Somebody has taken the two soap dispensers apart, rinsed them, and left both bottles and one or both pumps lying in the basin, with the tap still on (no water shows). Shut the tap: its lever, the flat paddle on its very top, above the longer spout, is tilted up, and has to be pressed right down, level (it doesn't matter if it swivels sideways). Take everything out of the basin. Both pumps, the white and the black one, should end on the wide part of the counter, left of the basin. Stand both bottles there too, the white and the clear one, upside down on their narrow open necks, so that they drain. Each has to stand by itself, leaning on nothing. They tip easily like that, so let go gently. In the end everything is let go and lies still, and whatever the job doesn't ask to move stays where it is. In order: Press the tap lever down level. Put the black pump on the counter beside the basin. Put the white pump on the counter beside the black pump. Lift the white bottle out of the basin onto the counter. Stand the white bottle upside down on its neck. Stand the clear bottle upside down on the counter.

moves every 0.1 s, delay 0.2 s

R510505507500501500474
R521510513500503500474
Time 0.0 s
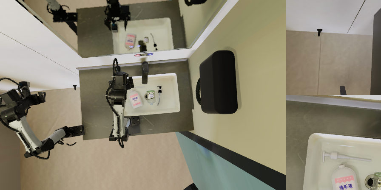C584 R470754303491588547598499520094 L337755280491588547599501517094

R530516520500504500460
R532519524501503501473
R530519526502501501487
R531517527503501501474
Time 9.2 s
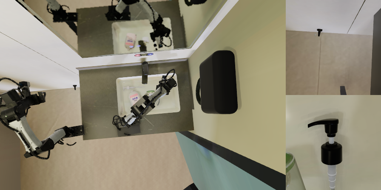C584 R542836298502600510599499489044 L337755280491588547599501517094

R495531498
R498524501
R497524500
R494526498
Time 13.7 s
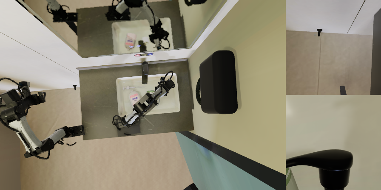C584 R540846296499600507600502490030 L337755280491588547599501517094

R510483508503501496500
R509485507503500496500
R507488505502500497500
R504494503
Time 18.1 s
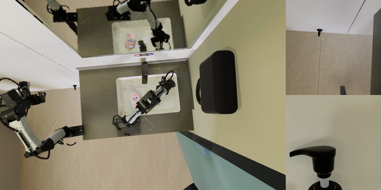C584 R544854300503599511600498491044 L337755280491588547599501517094

R491521494498499502500
R491520494498499502500
R491520493498499503500
R490520493497499503500
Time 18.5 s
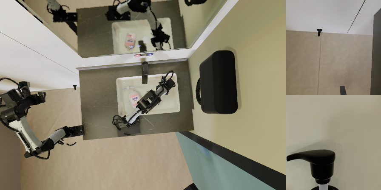C584 R544855301503599511600498491044 L337755280491588547599501517094

R491517494498499502500
R494510496
R499503499
R502500501
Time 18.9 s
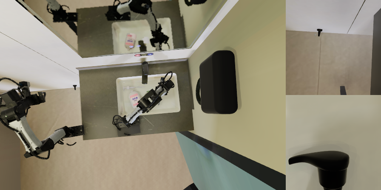C584 R542860299501600509600500491044 L337755280491588547599501517094

R502500501
hold
hold
hold
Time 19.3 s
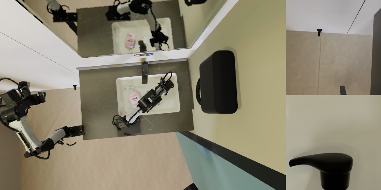C584 R542860299502600510600499492044 L337755280491588547599501517094

R500500499499500501494
R500500499499500501494
R500500500499500501488
R501498500500500500488
R501497501500500500488
R501497501500500500488
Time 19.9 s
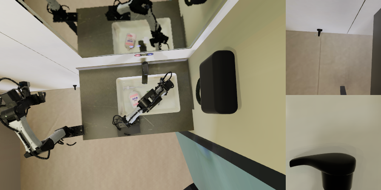C584 R542861299501600509600500492032 L337755280491588547599501517094

R501497501500500500494
R501498501500500500494
R501487501500500500494
R501476500500500500504
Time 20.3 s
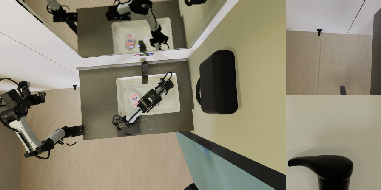C584 R542861299501600509600500492029 L337755280491588547599501517094

R501460500
R503443502
R505439504502500498500
R505443503502500498500
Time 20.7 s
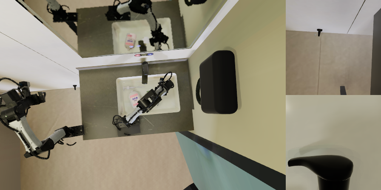C584 R540857298498600506600502492029 L337755280491588547599501517094

R501464499
R497480496
R497488496
R500489499
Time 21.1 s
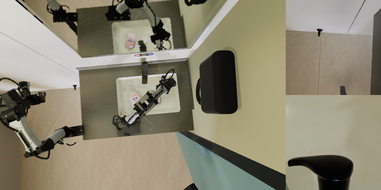C584 R542844299500600508600501492029 L337755280491588547599501517094

R502489501
R503489501502500498500
R503489502502500497500
R503490502502500498500
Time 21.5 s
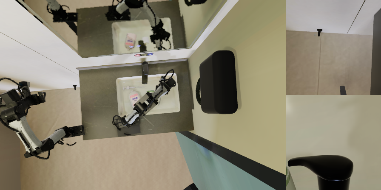C584 R541844298498600506600502492029 L337755280491588547599501517094

R501495501
hold
R499502499
R499502499
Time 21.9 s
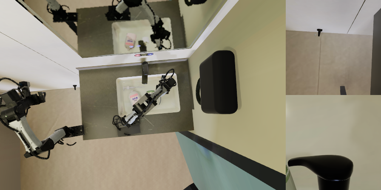C584 R542841299501600509600500492029 L337755280491588547599501517094

R499502499
R499502499
R499502499
R499502499
R499502499
R499502499
R499502500
R495490498500504500500
R492478496500507500500
R478462488501512500500
R466449483501516499500
R452448477500518500500
R445452477500519501500
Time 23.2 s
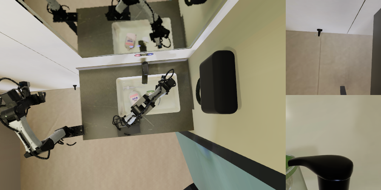C584 R539834297501600509599500487029 L337755280491588547599501517094

R447467477499518502500
R452477478497517503500
R458482480497516503500
R470489484497514502500
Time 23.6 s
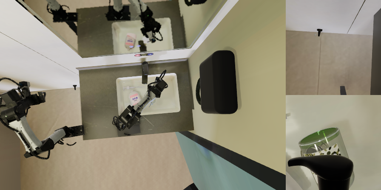C584 R523818292504599513597500475029 L337755280491588547599501517094

R469490487497513501500
R465491490497513501500
R458490490498514501500
R469492491498512500500
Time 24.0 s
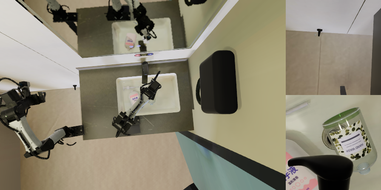C584 R513812288503599512594501465029 L337755280491588547599501517094

R469494493498514500500
R467498497497514500500
R459499500497514501500
R470499499498513500500
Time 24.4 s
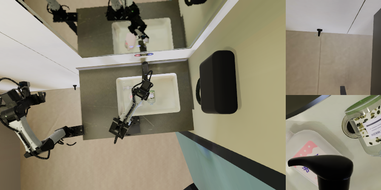C584 R501809288503599511591502459029 L337755280491588547599501517094

R471500500498515500500
R469501502498516499500
R461501505498515499500
R472501503499514499500
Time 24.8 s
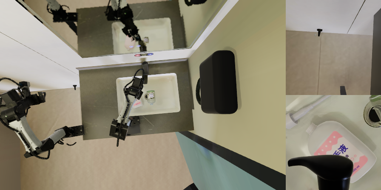C584 R488808289502600510588503453029 L337755280491588547599501517094

R474501504499515498500
R472501507499516498500
R464501510499515498500
R473501511499514498500
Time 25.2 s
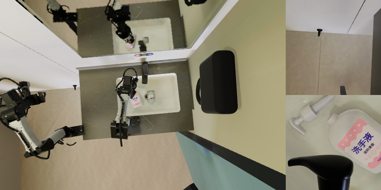C584 R476808291501600508585503447029 L337755280491588547599501517094

R474499514500515498500
R471499515501515498500
R463499516501514498500
R472500514501513498500
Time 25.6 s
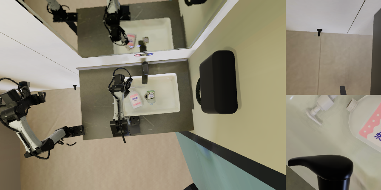C584 R465809292501600506580503441029 L337755280491588547599501517094

R473501514501514497500
R470501516502515497500
R462502517502514497500
R471501514502512498500
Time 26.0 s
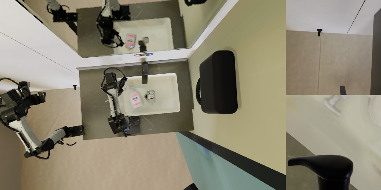C584 R454809295501600505576502435029 L337755280491588547599501517094

R472503514502513498500
R469504515502514498500
R460506517502514498500
R469506514502512498500
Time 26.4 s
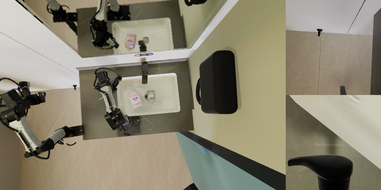C584 R443810297502600504571502429030 L337755280491588547599501517094

R471509514502514497500
R469512514502515497500
R462515516502515497500
R471514512502513498500
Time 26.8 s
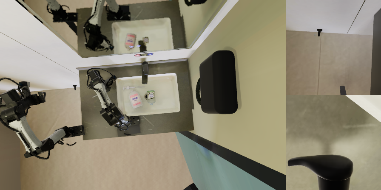C584 R431812300502600503565501424030 L337755280491588547599501517094

R481518511503512498500
R489521511503511498500
R489524512503510498500
R490525511503508498500
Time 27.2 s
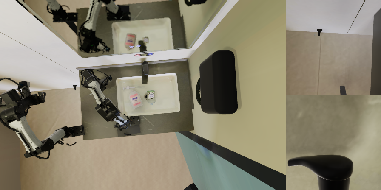C584 R423816301504600501557499418030 L337755280491588547599501517094

R492520510504507498500
R494517509504505498500
R497517506503504498500
R499519505502503497500
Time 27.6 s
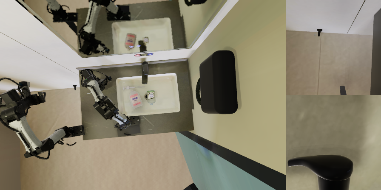C584 R420821302504600502553499415030 L337755280491588547599501517094

R501520503501502497500
R502521502501502496500
R502521501501502497500
R502520501501502497500
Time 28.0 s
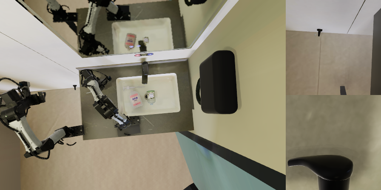C584 R419823303503600503552501414030 L337755280491588547599501517094

R502517501501502497500
R501515502501502496500
R502513502501502496500
R502513501501502496500
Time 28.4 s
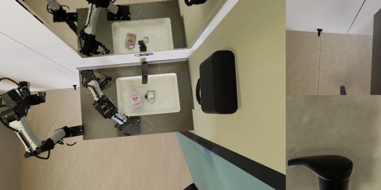C584 R419825303503600503552501414030 L337755280491588547599501517094

R502512501501502497521
R502511501501502497521
R502510501500502497514
R502507500
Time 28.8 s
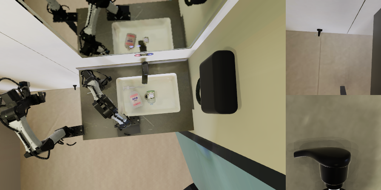C584 R419826304503600504551501414043 L337755280491588547599501517094

R501503501
hold
hold
hold
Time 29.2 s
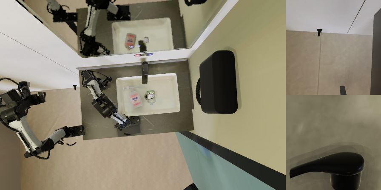C584 R420829304506600504550500413050 L337755280491588547599501517094

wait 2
R500488499
R500477499
R508466500500503500500
R514455503501506501500
R528461504501510501500
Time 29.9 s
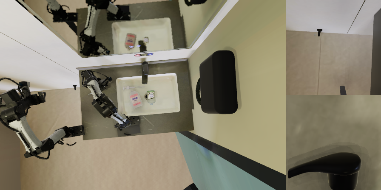C584 R420828304507600503550499413050 L337755280491588547599501517094

R540469506502512501500
R547480507501513501500
R550493501500512500505
R549500499499511499505
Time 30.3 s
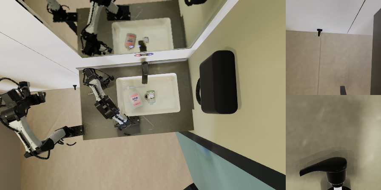C584 R427820306506600504542501409050 L337755280491588547599501517094

R545502500501509500500
R542502505503509501500
R542502507505508502500
R541502509505507502500
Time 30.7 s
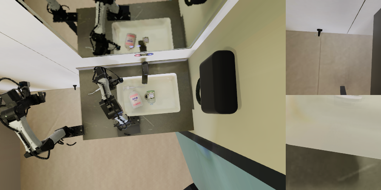C584 R443824305509600498528495404054 L337755280491588547599501517094

R538502509506507502500
R533502509506505502500
R528501508506504501500
R523499508506503501500
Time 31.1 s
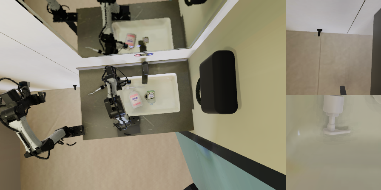C584 R456828305509600496516495401054 L337755280491588547599501517094

R518496508505502501500
R514497507505501501500
R512498506504501501500
R510500504504501501500
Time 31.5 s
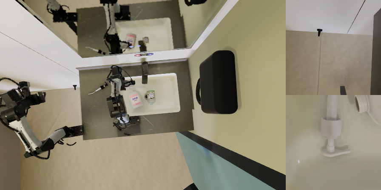C584 R463831306508600497511497401054 L337755280491588547599501517094

R510500504503501501500
R509501503503501501500
R509502504503502501500
R509503503
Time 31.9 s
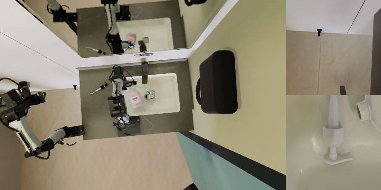C584 R465832307508600499508498400054 L337755280491588547599501517094

R507501503
R505500502
R504499501
R503499500
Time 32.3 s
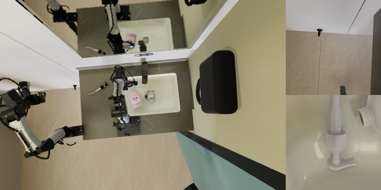C584 R466833307507600500506500400054 L337755280491588547599501517094

R503499500
R504499500
R503499500
R502498501
R500498501
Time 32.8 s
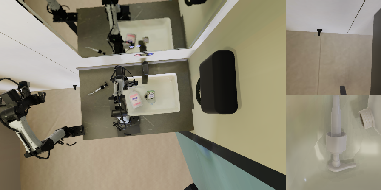C584 R467833307507600500506500400054 L337755280491588547599501517094

R499498501
R499498501
R499498501
R499498501
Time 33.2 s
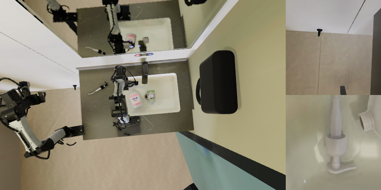C584 R468833307507600500507500400054 L337755280491588547599501517094

R499498501
R499498501
R499498501
R499498501
R502511500
R504525499
R506539498
R505547499
R503541501
R501532503
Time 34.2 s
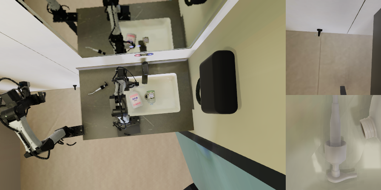C584 R469839306507600502506501400054 L337755280491588547599501517094

R501525505
R501523503
R501524498
R501522497
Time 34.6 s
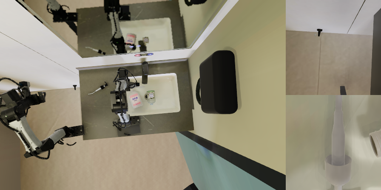C584 R470846308507600503506503400054 L337755280491588547599501517094

R500521496
R500521495497499500500
R500522495497499500500
R501522495497499500500
